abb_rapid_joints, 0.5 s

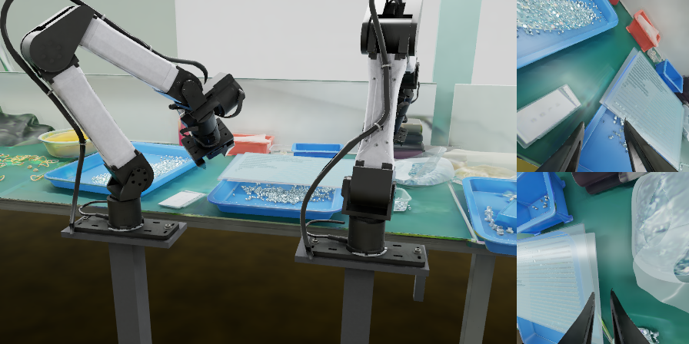R joints -8 109 77 -41 -17 2, 418 -236 76, 32 26 -91, -8 -95 -30, 19. L joints -44 61 29 -26 -33 -80, 241 127 99, 70 10 -71, 54 -72 44, 51. Camera -807 -226 418, 93 22 -30, 23 -97 0
T_ROB_R: MoveAbsJ [-8.1,109.2,77.0,-41.1,-17.1,2.4], vmax, fine, tool0;
T_ROB_R: g_MoveTo 18.7;
T_ROB_L: MoveAbsJ [-43.9,61.4,29.1,-26.1,-33.5,-79.7], vmax, fine, tool0;
T_ROB_L: g_MoveTo 50.6;

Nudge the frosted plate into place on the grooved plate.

T_ROB_R: MoveAbsJ [-2.0,98.5,58.2,-26.4,0.4,-0.4], vmax, fine, tool0;
T_ROB_R: g_MoveTo 13.0;
T_ROB_L: MoveAbsJ [-33.5,59.6,31.8,-35.0,-20.1,-48.5], vmax, fine, tool0;
T_ROB_L: g_MoveTo 64.5;
